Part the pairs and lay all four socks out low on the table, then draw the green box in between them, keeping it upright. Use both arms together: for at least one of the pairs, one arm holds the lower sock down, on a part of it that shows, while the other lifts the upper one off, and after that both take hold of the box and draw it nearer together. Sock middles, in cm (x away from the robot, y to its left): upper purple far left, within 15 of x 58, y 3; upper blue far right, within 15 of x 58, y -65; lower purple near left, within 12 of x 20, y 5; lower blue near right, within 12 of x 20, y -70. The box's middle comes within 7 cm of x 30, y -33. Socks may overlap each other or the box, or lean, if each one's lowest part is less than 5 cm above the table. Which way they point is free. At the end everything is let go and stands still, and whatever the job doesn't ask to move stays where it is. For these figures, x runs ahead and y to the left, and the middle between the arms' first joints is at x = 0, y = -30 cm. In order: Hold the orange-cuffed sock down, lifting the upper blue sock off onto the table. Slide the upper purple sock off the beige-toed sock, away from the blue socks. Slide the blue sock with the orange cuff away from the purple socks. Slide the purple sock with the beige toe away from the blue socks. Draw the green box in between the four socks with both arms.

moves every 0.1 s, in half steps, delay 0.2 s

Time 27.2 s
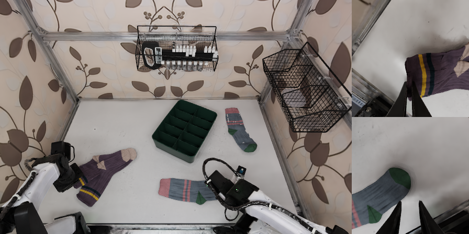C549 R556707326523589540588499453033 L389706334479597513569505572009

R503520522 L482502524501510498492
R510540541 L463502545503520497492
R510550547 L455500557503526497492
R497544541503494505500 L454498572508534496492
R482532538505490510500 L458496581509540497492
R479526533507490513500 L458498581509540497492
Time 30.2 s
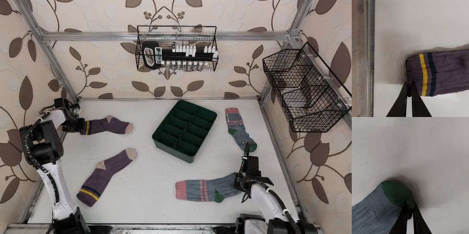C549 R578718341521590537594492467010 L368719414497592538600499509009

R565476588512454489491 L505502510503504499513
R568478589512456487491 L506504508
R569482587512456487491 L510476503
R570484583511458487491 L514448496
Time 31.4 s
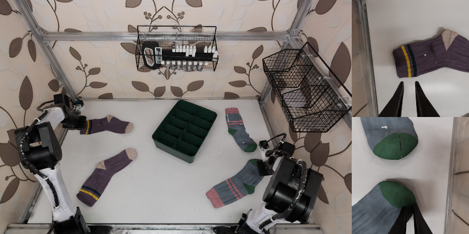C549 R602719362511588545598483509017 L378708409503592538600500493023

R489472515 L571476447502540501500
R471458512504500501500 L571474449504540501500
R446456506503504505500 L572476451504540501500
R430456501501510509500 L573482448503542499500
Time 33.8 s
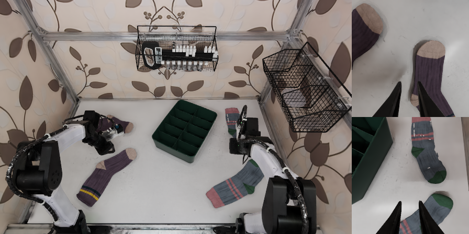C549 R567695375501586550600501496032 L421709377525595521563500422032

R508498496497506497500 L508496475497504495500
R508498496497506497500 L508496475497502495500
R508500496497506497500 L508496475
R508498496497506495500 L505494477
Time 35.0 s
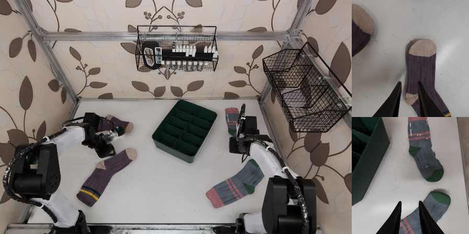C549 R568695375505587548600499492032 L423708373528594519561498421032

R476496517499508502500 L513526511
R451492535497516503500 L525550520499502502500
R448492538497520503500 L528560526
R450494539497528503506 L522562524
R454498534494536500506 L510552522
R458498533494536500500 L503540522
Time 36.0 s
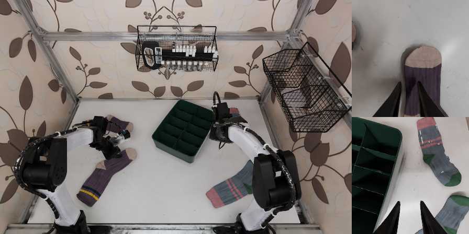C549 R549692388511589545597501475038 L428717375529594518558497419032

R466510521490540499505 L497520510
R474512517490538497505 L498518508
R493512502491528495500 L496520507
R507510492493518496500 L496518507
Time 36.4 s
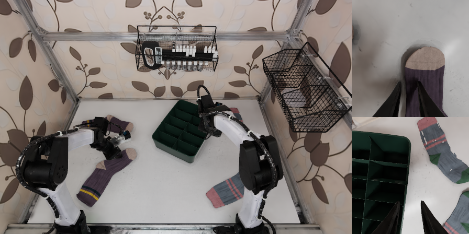C549 R539692396517590540591502458042 L428719376529594518559498419032

R517508485494512494500 L496516505499496504467
R516506488495508494500 L497510503499498502467
R515506492495504494500 L493508502499498502487
R514504494497504495500 L495508496497500503492
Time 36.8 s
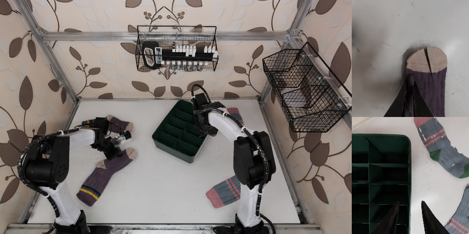C549 R538693396519591537588501453042 L429720377529594519560498420011

R510504495 L495508496497500503492
R508504496 L495506496497500503492
R503504497 L470500495497494503492
R503504497 L446492491497488501492
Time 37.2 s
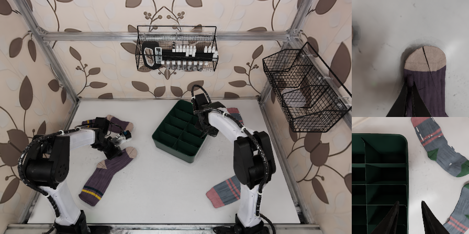C549 R539693395521591536587499451042 L429720377529594519560498420009

R501504498 L424490488497484501492
R501504498 L406488485497480503492
R501504498 L409492477497484503492
R501504498 L418494474497488503492
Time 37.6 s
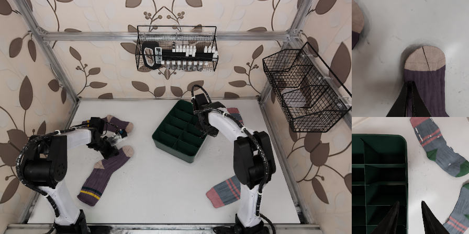C549 R539693395522591536587499451042 L422720378528594521565498424009

R501504498 L449494475497496503516
R501504498 L474494477497500503516
R501504498 L492494479495504503513
R501504498 L499494477496504501500
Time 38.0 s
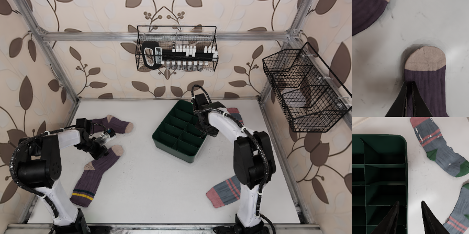C549 R539693395522591536587499451042 L411720378525594524572499430017

R501504498 L499492477496504501500
L500492479496504501500
L503466484
L505438491
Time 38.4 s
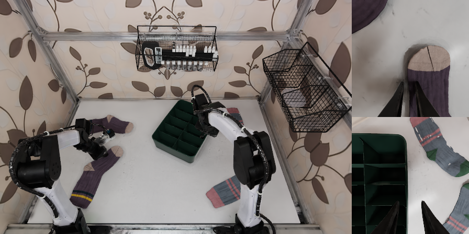C549 R539693395522591536587498451042 L410720377524594524571499430023

L520420517501500498500
L536402551509496497500
L536416560516496497500
L550432560512492495505
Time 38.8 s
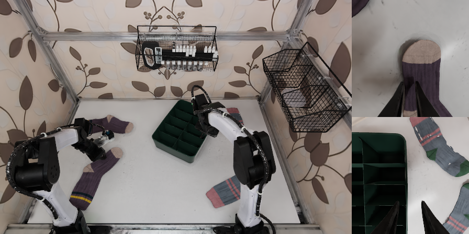C549 R539693395522591535587498451042 L410716373523596517571495429023

L556446562510488495505
L563444579513486493500
L570452585513486493500
L569462581509484492500
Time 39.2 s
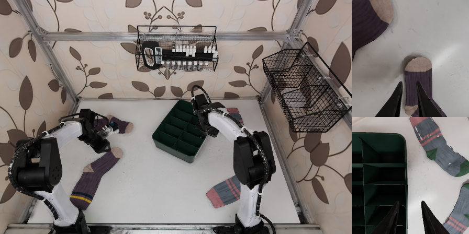C549 R539693395522591535587498451042 L417707379523595519571497430028

L567464580508484494500
L569460581509482492500
L571458581511482493500
L574458578511482493506
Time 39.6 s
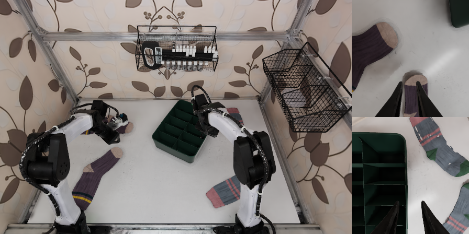C549 R539693395522591535587498451042 L427704389522595522574498432028

L577460575509484492506
L581464570509484492505
L583466564509484492500
L585468556509482492500
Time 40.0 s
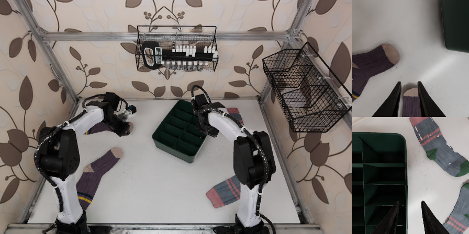C549 R539693395522591535587498451042 L438700398521595524577499436034

L590468554509482490500
L591470550509482490500
L595472545509482490500
L597476539509484490500
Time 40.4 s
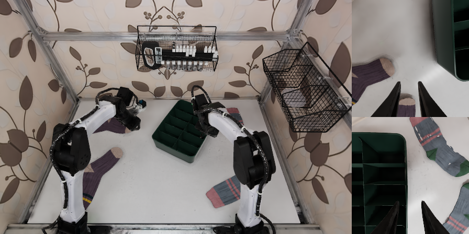C549 R539693395522591535587498451042 L450698404520594526580500440035

L594478534509484490500
L571478529509486490500
L563480526509486490506
L557480524509486490506
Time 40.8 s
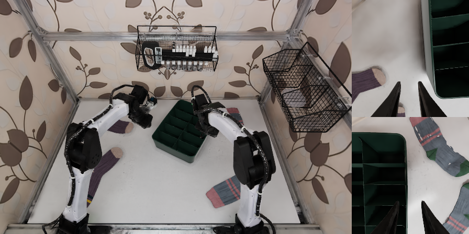C549 R539693395522591535587498451042 L463697407519594528582500443035

L561478528511488491500
L555480526511490491500
L554480521511492491500
L548480521509492490500
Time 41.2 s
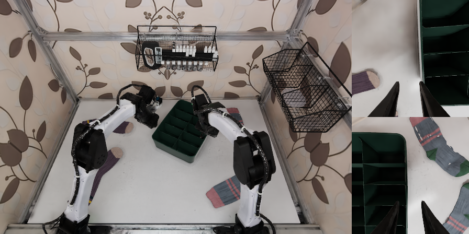C549 R539693395522591535587498451042 L469697407518594529585500447041

L543478524509492490500
L540478525509494490500
L541480523509494490500
L541480522509494490500
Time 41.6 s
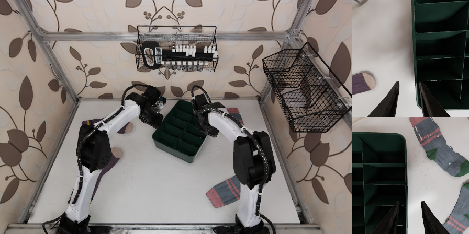C549 R539693395522591535587498451042 L473697408517594530586500449041

L540482519509494490500
L536482520509496490500
L529480520509496490500
L527480521511496491500
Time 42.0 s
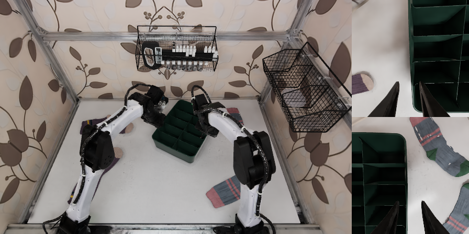C549 R539693395522591535587498451042 L476697408517594530586501450041

L524480522512498489500
L524480522512498489500
L527480521510498488500
L525480520509498490500
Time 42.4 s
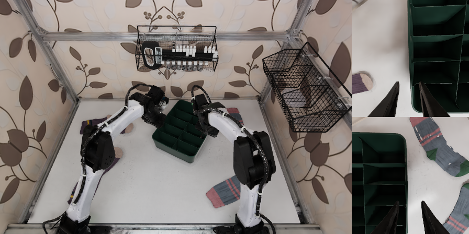C549 R539693395522591535587498451042 L476697408516594530587501450041

L522482517509500492500
L515490513506500494500
L506498506
hold
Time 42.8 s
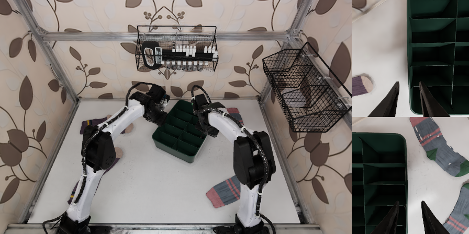C549 R539693395522591535587498451042 L479695410519592534587500451041

hold
hold
hold
L498504499
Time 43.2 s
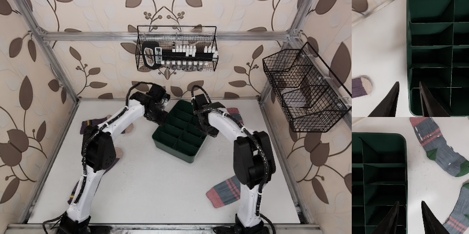C549 R539693395522591535587498451042 L480694411520592535587500451041

hold
hold
hold
hold
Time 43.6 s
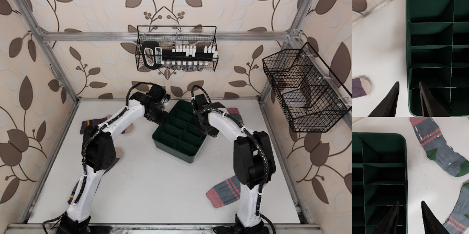C549 R539693395522591535587498451042 L480695410520592534587499451041

hold
R491518508500496500500 L494518500500498500500
R485536514500494500500 L491538501500494500500
R485554514500494500500 L490556499
R486562510 L491550501
R489556509 L495538509507496498500
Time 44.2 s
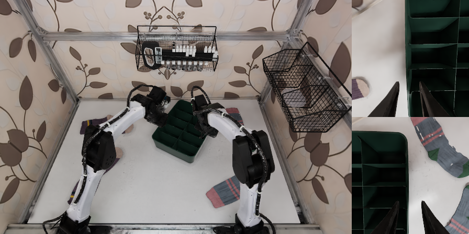C549 R539696396522591535587498452042 L479700410519593533587499451041

R490548512 L498530514509498497500
R490528512503496503500 L498512514509498497500
R491512510 L495500509507498498500
R491500510503498503460 L492494504504498501460
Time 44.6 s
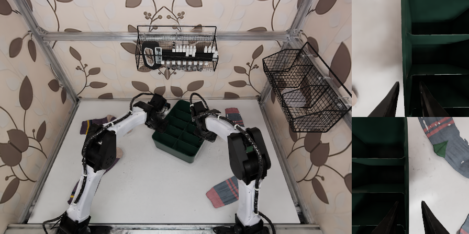C549 R539706396522591534588496452042 L479709409519593533588499452041

R492496506503498503460 L491492501502498501460
R493498502501498503480 L491492501502498501481
R501500496499496496495 L487492502506502508495
R506500494496496492500 L492492499506502508500
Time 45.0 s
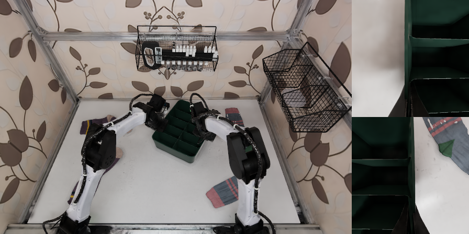C549 R537707398519591536588501452006 L480710410522592533589495454005

R508500494496496492500 L491492501506502508500
R498500472496496492496 L481492479506502508496
R488500450496498492496 L473494458506502508496
R481502427496498492496 L466494437503504509496
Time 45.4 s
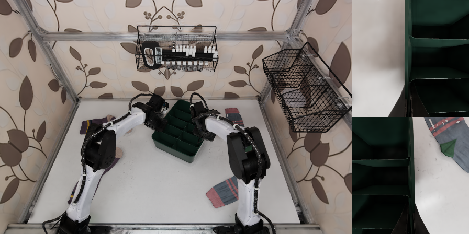C549 R537707398518591537588502452005 L479710410523592533589494455005

R480500412496502492496 L466492428503506509496
R479500407496502492496 L465492424503506509496
R480500405496502492496 L466490422503508509496
R480498405496502492496 L468490423503508509496
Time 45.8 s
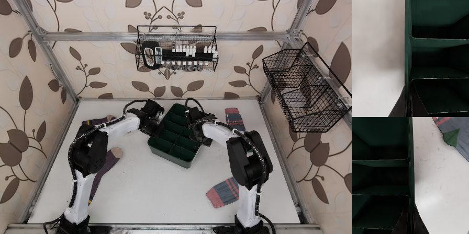C549 R531707390517591538589503454005 L474710401522591534590494457005

R482498406496504492496 L470490423503508509496
R482498404495504490496 L470490423506508508496
R484498405494504492496 L470488421506508508496
R485498403494504492496 L472488422506508508496
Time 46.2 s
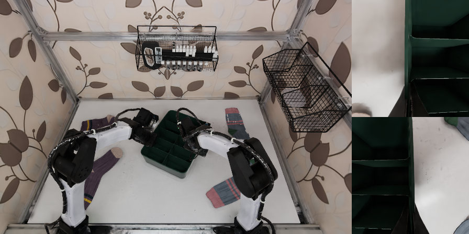C549 R525707377516591539589504454005 L467710388521592533590494457005

R489498402494504492496 L478488424506510508496
R492496407494506492496 L479488428506510508496
R493496410495506490496 L482486431506510506496
R499496424495504490496 L488486446506510506496
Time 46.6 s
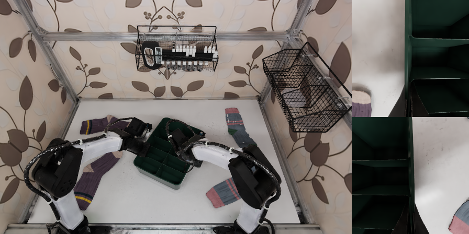C549 R519707364516591539589504455005 L461709375521592533591495458005

R505496439495504490496 L494486460506510506496
R515496459495504490496 L504486480508510507496
R519496473495504490496 L509486492509510505496
R523496480495504490532 L511486499509508505532
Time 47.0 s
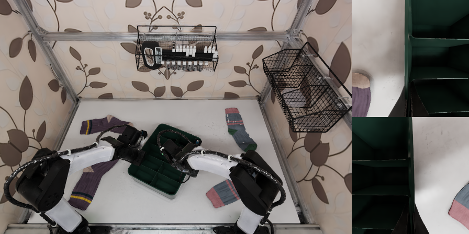C549 R515707355516591538589504454005 L457709365520592533590495458005

R522496482497504491532 L512486502509508505532
R519496487498504493522 L512486502504506501521
R506496494 L508490502
R501496496 L508492502496496492500
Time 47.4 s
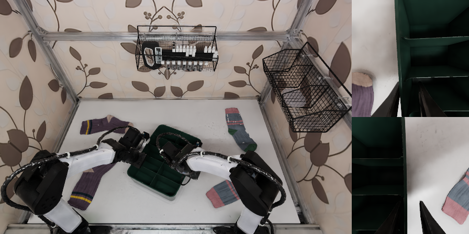C549 R517707352521591536589497455035 L458709364517592535588502452035

R501496498501504504500 L508492502497496491500
R500476500501504504500 L508474502497496491500
R498456499 L508454502498496493500
R497428501 L508426501497498495500
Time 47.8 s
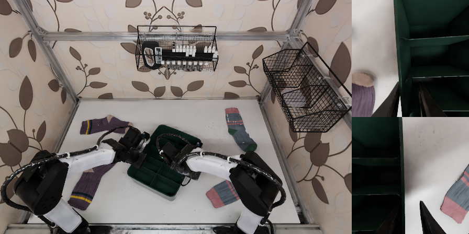C549 R518707352522591536589497454036 L457708364517592536588503452036

R495402503 L505410497
R495390503 L501404490494498498500
R497386501 L497406484492498499500
R501422496 L492444479489498503500
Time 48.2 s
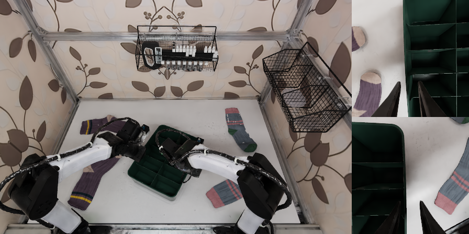C549 R518697352522591536589497454036 L459696367520590539588501452036

R504458495 L493478477489498503500
R506486494 L491508476486498504500
R501492498 L495514482489498503500
R493490502 L498510487492498499500
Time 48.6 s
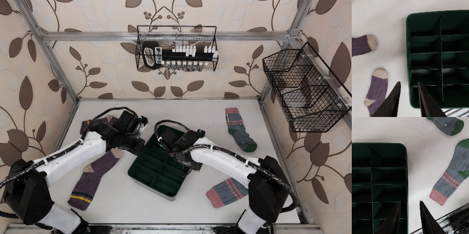C549 R518687352522591536588497454036 L459685367520590539588501452036

R492490504 L501506492494498500500
R490490505503500505500 L502506492
R490492505 L501504496
R492494504 L503502499
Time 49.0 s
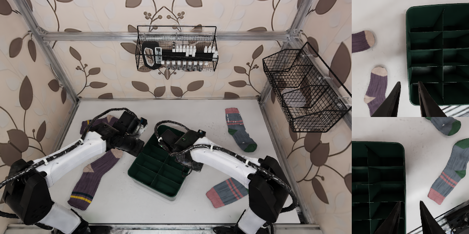C549 R519686351523591535588496453036 L458686365519591537588501453036

R495498503
L504502501
L503502503
hold
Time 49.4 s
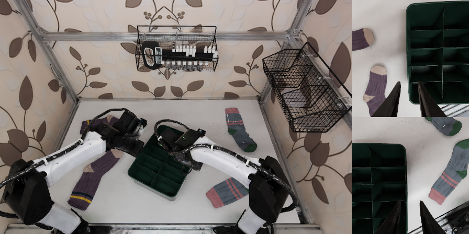C549 R518685352522591536588497453036 L458686365519592536589500454036

hold
hold
hold
hold
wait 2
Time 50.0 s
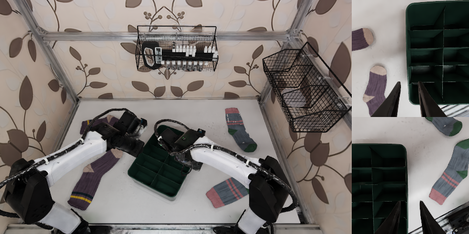C549 R518685352522591536588497453036 L458687365518592535589500454036

hold
hold
hold
hold
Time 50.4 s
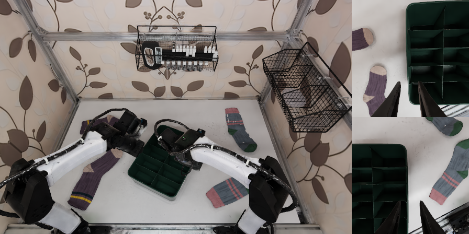C549 R518685352522591536588498453036 L458687365518592535589500454036

hold
hold
hold
hold
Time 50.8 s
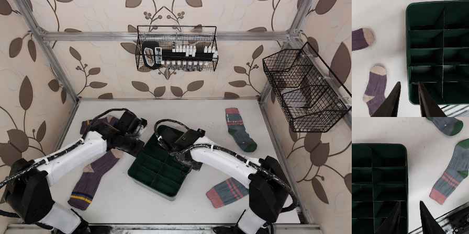C549 R518685352521591536588498453036 L458687365518592535589500454036

hold
hold
hold
hold
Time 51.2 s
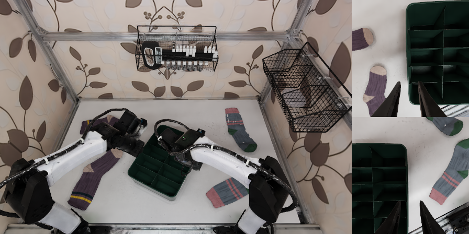C549 R518685352521591536588498453036 L458687365518592535589500454036

done
